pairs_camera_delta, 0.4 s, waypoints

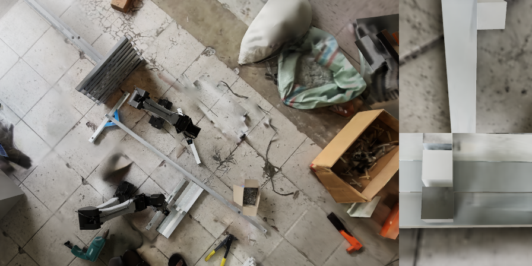R -215 455 1314, 47 44 76, -60 79 -9, 17. L -93 -40 1296, -2 3 100, -94 33 -3, 62. Camera 1392, -1 -5 -100

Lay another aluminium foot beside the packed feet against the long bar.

R: position x=+8 y=-3 z=-5 rotation rx=+1.0 ry=+3.2 rz=-1.5 grip=-17 | L: position x=+2 y=+4 z=-2 rotation rx=-0.7 ry=+1.7 rz=-1.0 grip=+1
